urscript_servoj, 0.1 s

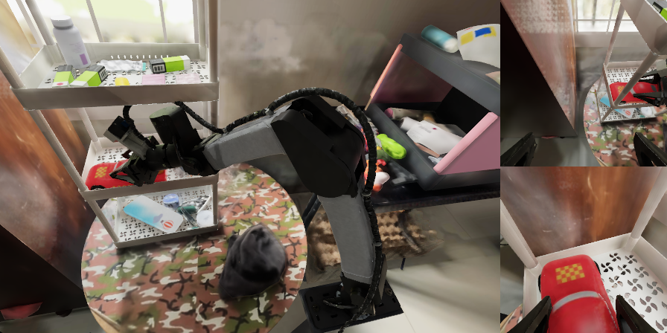R joints 47 123 80 17 -24 -12, 355 165 301, 27 88 -40, 96 -29 0, 62. L joints 41 40 65 -67 35 26, 194 350 491, 84 -3 -55, -2 -100 2, 93. Camera -89 -7 745, 66 -22 -72, -21 -97 10
servoj([0.8149, 2.1498, 1.3983, 0.2979, -0.4187, -0.2051]) # right
rq_move(86) # right
servoj([0.7154, 0.6984, 1.1378, -1.1634, 0.6087, 0.4498]) # left
rq_move(0) # left

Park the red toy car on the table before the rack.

servoj([0.8220, 2.1585, 1.3940, 0.2931, -0.3434, -0.1631]) # right
rq_move(88) # right
